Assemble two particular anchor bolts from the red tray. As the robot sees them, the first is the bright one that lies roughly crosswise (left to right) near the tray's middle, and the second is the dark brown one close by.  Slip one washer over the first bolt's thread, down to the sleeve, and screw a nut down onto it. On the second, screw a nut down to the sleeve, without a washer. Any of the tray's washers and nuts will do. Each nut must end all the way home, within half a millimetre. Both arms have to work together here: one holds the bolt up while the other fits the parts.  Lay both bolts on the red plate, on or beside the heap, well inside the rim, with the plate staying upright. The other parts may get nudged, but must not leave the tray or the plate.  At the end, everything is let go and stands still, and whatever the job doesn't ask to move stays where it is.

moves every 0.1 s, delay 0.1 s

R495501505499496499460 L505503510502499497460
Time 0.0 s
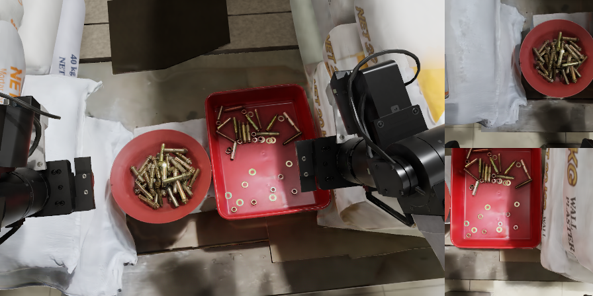C564 R537635314498588547599496512092 L435633306496588547599498512092

R490502511498493498460 L510505520504499494460
R484503517497488497460 L517509533506498490467
R481501521498485496468 L521510542508497486486
R481498518499485497478 L521508541509496486493
R478498517499483497494 L522506543511496484500
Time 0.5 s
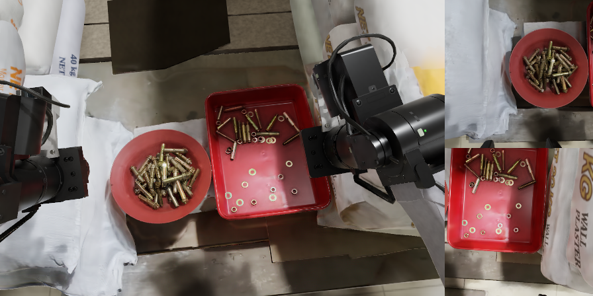C564 R534638319498590543598492520025 L439637313502587549599491512040

R476500518499481497500 L523504545512496483500
R475502518498481497500 L522504545512496483500
R473506519497480497500 L523506547513497482500
R471507520497479496500 L524506547513497480500
R475506515497481497500 L521503542513497482500
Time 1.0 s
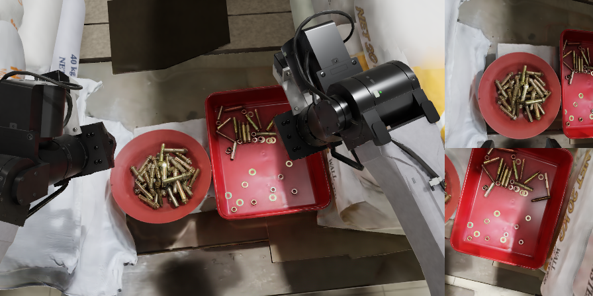C564 R526641328495592540591489539022 L446643327515580558595473514040

R473510515496479497500 L522502543514498480500
R471513516496477496500 L524502543515499478500
R475510511496481497500 L519499535513499481500
R477517511495479496500 L520500534513500480500
R480521513495477495500 L522500533515501478500
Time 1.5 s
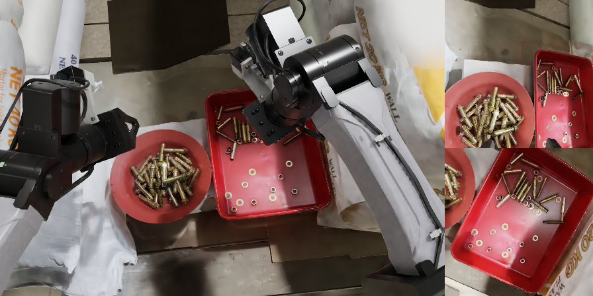C564 R516646337491593535580486559022 L453649339529570566588453511040

R485515510496482497500 L517498527513501482500
R490522513495481496500 L517499523513502481500
R495525516495479496500 L517496521515503479500
R497520516497482497500 L515495518514503482500
R502525518496481496500 L514495513514504482500
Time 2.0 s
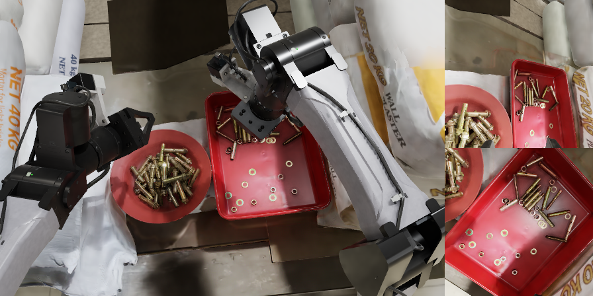C564 R512655343490596528563485576022 L459656344542556572576436505040

R508526521497481496500 L515493511515505481500
R509525523498482497500 L513495507514505482500
R511528524498481497500 L513497502514507482500
R511530524497480498500 L513496498515508481500
R510528523498480499500 L512495495515508482500
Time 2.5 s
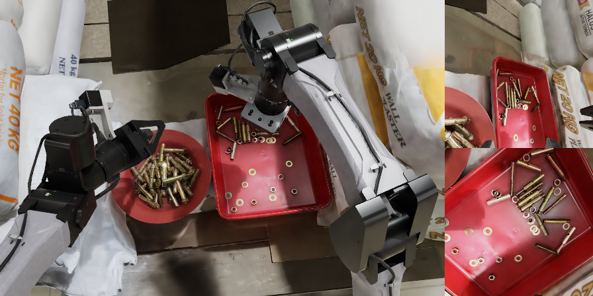C564 R516666350493598520546485587022 L464662344555540574563423495040

R511531522497480499500 L511495489515509482500
R513532521497479499500 L511494484516509483500
R512531519497480499500 L509493482516509484500
R513534518497480500500 L510492482515509485500
R513534516497480501500 L511489483515509486500
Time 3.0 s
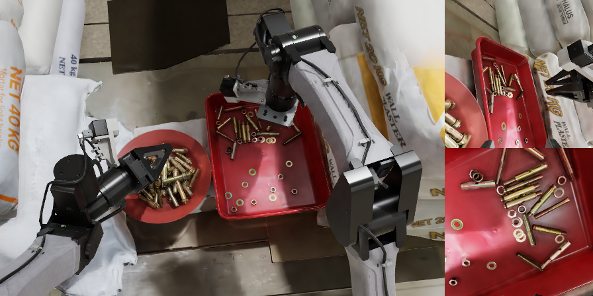C564 R523679358494599514526488596022 L467671337567524571548414484040

R511532515497482501500 L510487484515509488500
R508532510496485501500 L511486489513507491500
R505529507496488501500 L511485494512506493500
R502524505497490502500 L511486498510504494500
R501520503498492503500 L510490498508504495500
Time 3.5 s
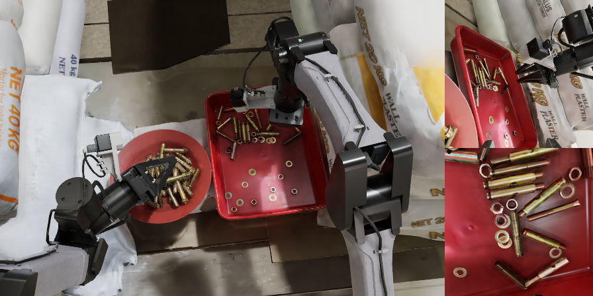C564 R528690363494599510511491599022 L470672333573512568538411475040

R501518501497494503500 L510493497506503496500
R501520498496495502500 L510493498505503497500
R500520496496497502500 L510494499505502498500
R499521495495497502500 L509495501504502498500
R499521494495498502500 L509496503504501499500
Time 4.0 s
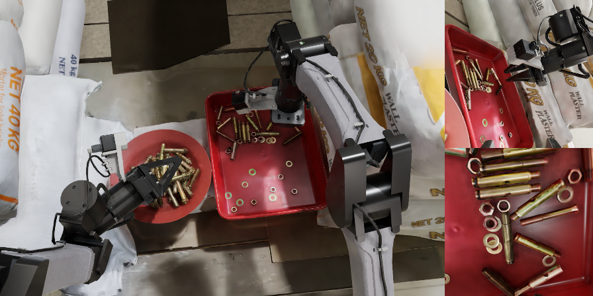C564 R528694366492599511504489599022 L473672333575507566535411470040

R499519496496498502500 L508495505504501499500
R499517495495499502500 L507492505504500498500
R499514494495499502500 L506490505505500498500
R499513494495499502500 L504487506506500498500
R499511494495499502500 L503487506506500498500
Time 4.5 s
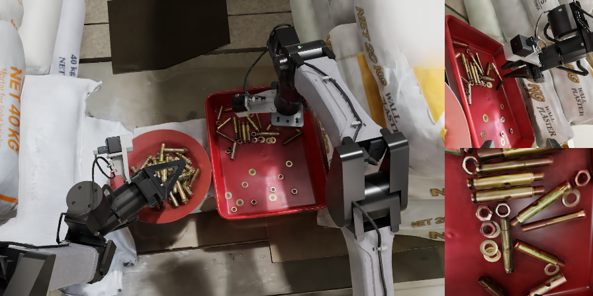C564 R528696366492599512504489599022 L474674332576508565534411471040

R500511494495499502500 L503488506505499498500
R500511494495499502500 L503488506505499498500
R500510495496499501500 L503489505505499499500
R499506496 L502492504503500499500
R499501497 L500496503
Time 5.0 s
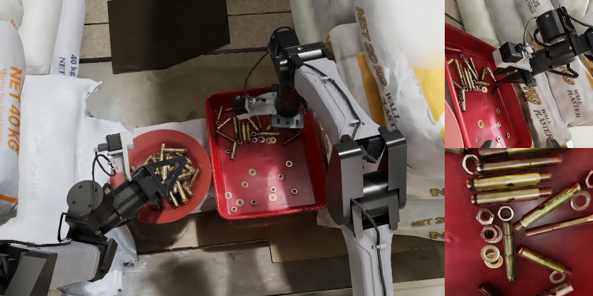C564 R528699366491599509503491600022 L475672333576504565533411467040

R499500497
R500500497
R500500497
R500500497
R500500497
R500500497
R500500497
R500500497
R501500498
R501499498
R501499499
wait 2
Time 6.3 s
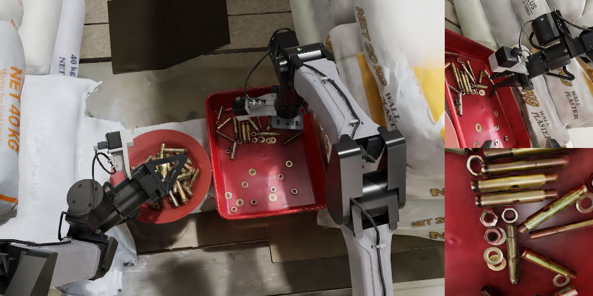C564 R528699365491599508503492600022 L475671334576503565533412466040

hold
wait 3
R502503500500500500500
R504507499499501500500
R504508499
R503510499498500500500
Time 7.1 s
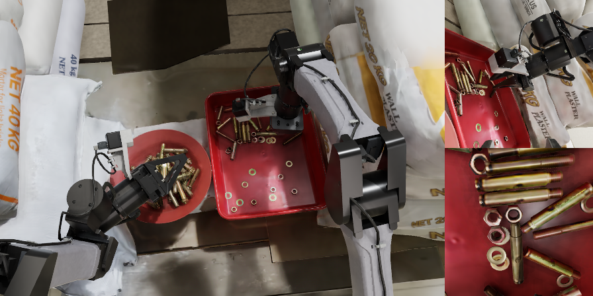C564 R528700364491599507503494600022 L475671334576503565533412466040

R503511500498501500500
R503512500
R503513500498500500500
R503512500498500500500
R503513500
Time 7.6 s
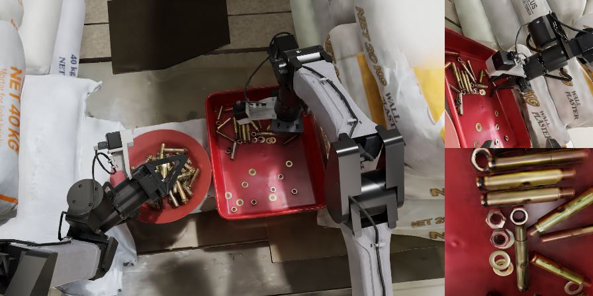C564 R529702364492600505503496600022 L475671334576504565533412467040

R502512500498501499500
R502510500
R502508501
R502506501
R502504501
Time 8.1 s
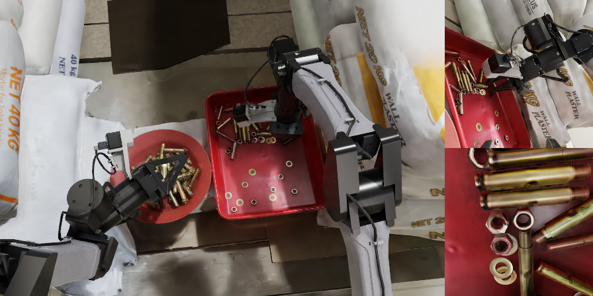C564 R529704363492600503503497600022 L475671334576504565533412467040

R502504501
R502504501
R502504501
R501503502
R502502502
R501501502
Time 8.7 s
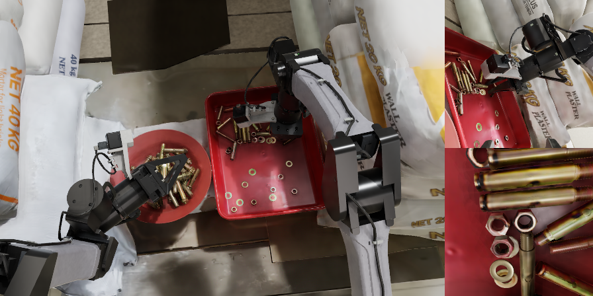C564 R529705363492600502503498600022 L475671334576504565533412467040

R501500502
R500500502
R500500502
R500499502
R500499502
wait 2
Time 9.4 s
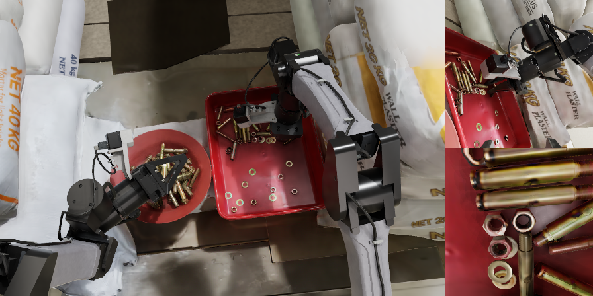C564 R529706363492600502503498600022 L475671334576504565533412467040

hold
hold
R500501500
R500502500
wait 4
R501500501500500501478
R503500501500500501478
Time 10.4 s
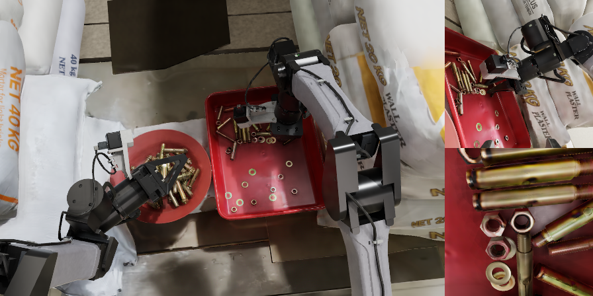C564 R529706364493600503503497600015 L475671334576504565533412467040

R503500499499500501493
R503500499499499500493
R503495499500499501493
R504489499501499501493
R504480499503499501493
R503471500505499502493
R499463498503500502493
R492456498502500503493
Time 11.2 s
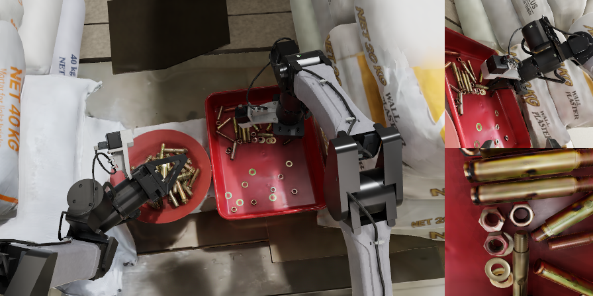C564 R530706363493600503504497600008 L475671334576504565533412467040

R483451494500502507493
R475451490498505510493
R468462484495508516493
R460470480494510521493
R455474480493512525493
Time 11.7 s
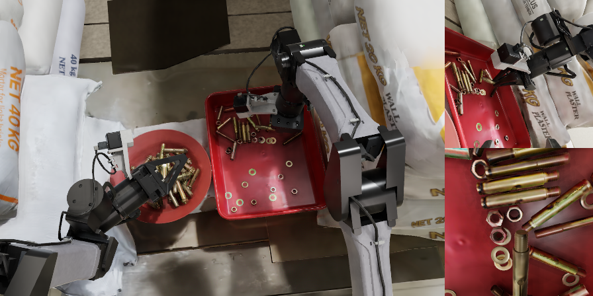C564 R527699363486599502511499599008 L475671334576504565533412467040

R454475480493513527492
R453470486495513528492
R451466490497513529493
R451462492497513530492
R451461492497513530493
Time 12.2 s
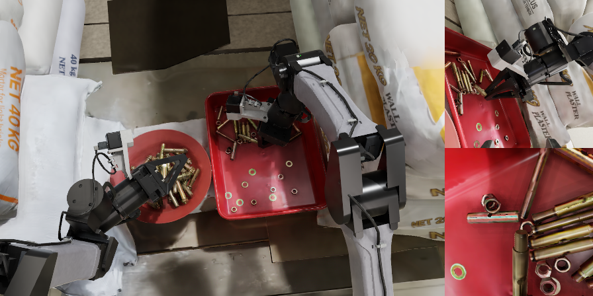C564 R516702354464593492526519595008 L475671334576504565533412467040

R453459492496512531493
R454457491495512531493
R456454491494511531492
R457452490493510531492
R459449489493509531493
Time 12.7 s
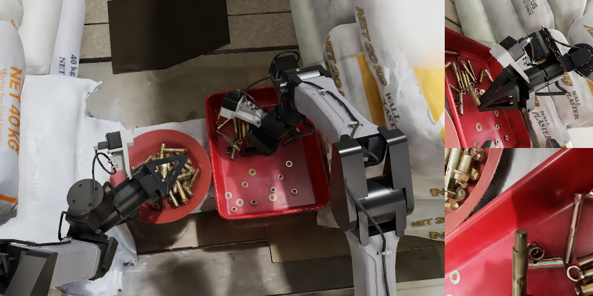C564 R505700348439578488535540584008 L475671334576504565533412467040

R461448487492508531493
R464445486491507531493
R466444486491506532493
R470442485490505532493
R473441484490504532492
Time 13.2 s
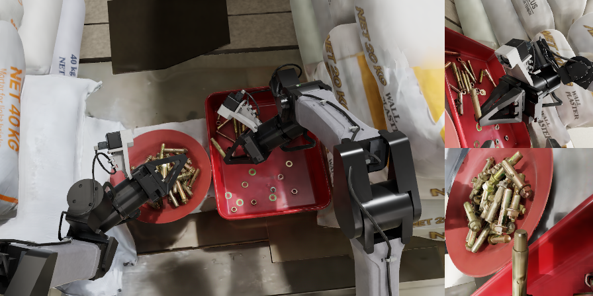C564 R496696341421560485533562571008 L475671334576504565533412467040

R475441484490503531492
R476441484490502530493
R477445487493501526493
R478449491497500522492
R480453494500499519493
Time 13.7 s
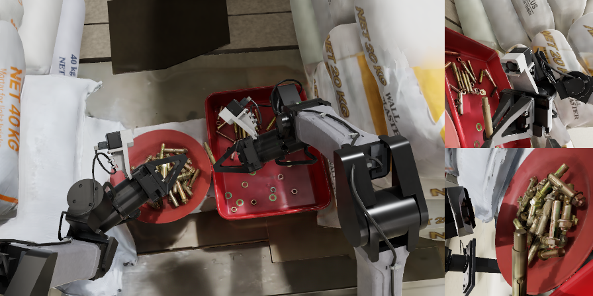C564 R489688332408534481521583551008 L475671334576504565533412467040

R484457497502499516492
R485460499504498514492
R485462499505498513492
R484463498506497512493
R485464497506497511492
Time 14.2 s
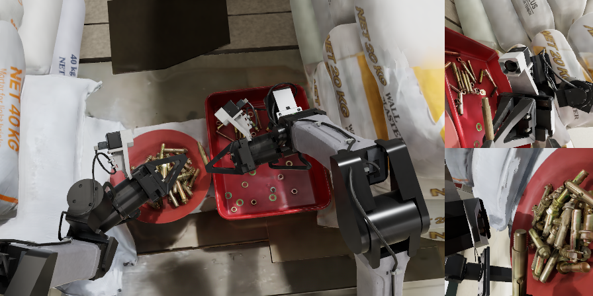C564 R485686331405527482516588546008 L475671334576504565533412467040

R488463499507497511492
R491464499507497510492
R493464499507497510492
R494464497507496510493
R494465497508496509492
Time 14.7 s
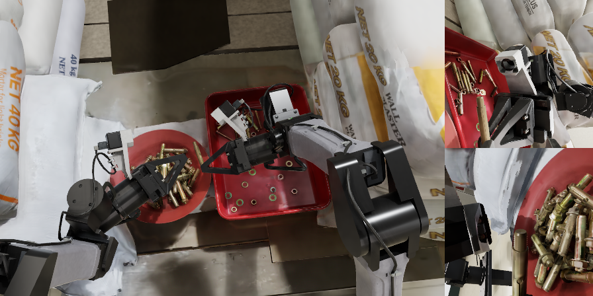C564 R484686331405525482515588545008 L475671334576504565533412467040

R494465496507496509493
R495468497507497508492
R496477498505497507492
R498489500503498504493
R499498501
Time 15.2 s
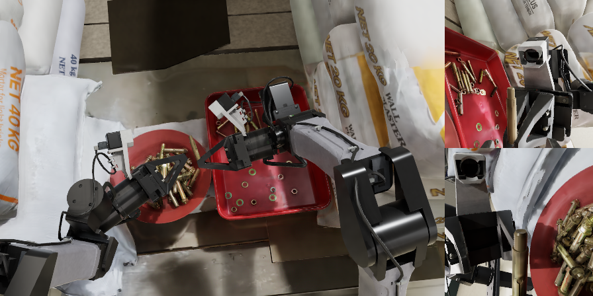C564 R482678330404519481508587549008 L475671334576504565533412467040

R499501502
R500503502
R500504501
R500505500
R500506500
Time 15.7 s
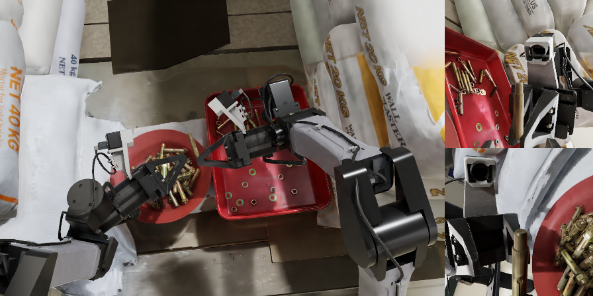C564 R482676331403518481505585552008 L475671334576504565533412467040

R500506500
R500506500
R500506500
R500506500
R500506500
R500505500
